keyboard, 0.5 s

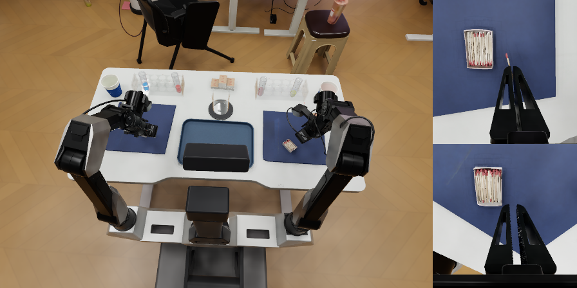R 338 837 473, -13 97 18, 82 0 58, 8. L -265 842 503, 10 91 40, 97 0 -25, 1. Camera 909, 0 88 47, 100 -1 0

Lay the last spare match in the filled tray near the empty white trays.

R> x1 L> a9 w2 x1
